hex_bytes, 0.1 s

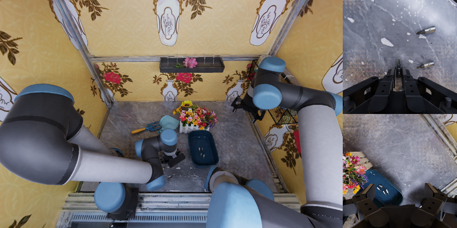R 350 562 446, 1 100 -1, 74 -1 -67, 85. L -23 840 334, -1 100 0, -84 0 -54, 10. Camera 880, -1 77 64, 100 2 0

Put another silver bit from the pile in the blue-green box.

8008008008008008000057FA7FF7FD800800800FFF
